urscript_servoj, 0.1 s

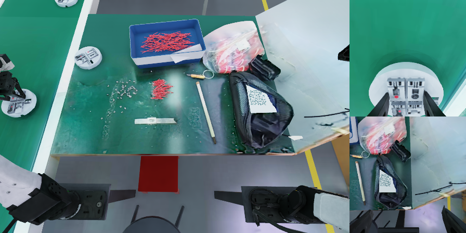R joints -12 78 99 -84 -5 -10, 281 -353 307, 47 -1 -88, 0 -100 1, 92. L joints 38 124 98 -65 1 27, 327 564 42, 0 -1 -100, 19 -98 0, 43. Camera 46 11 553, 39 0 -92, 1 -100 0
servoj([-0.2099, 1.3606, 1.7317, -1.4611, -0.0854, -0.1823]) # right
rq_move(0) # right
servoj([0.6591, 2.1685, 1.7182, -1.1340, 0.0167, 0.4787]) # left
rq_move(134) # left

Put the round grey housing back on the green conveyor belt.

servoj([0.6652, 2.1710, 1.6726, -1.0784, 0.0073, 0.4864]) # left
rq_move(255) # left
